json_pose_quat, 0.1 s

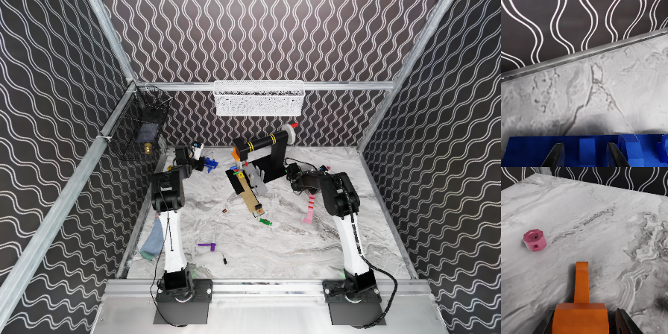R 491 -300 12, 37 -83 -42, -91 -41 0, 47. L 635 334 26, 79 -29 -54, -35 -93 -1, 35. Camera -125 62 900, 63 0 -78, 0 -100 0
{"right": {"position": [0.491, -0.300, 0.012], "rotation": [0.290, 0.708, -0.458, 0.453], "gripper": 0.047}, "left": {"position": [0.635, 0.334, 0.026], "rotation": [0.080, 0.864, -0.162, 0.471], "gripper": 0.035}}

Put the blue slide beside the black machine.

{"right": {"position": [0.491, -0.299, 0.012], "rotation": [0.289, 0.708, -0.459, 0.452]}, "left": {"position": [0.636, 0.333, 0.028], "rotation": [0.083, 0.862, -0.159, 0.474]}}
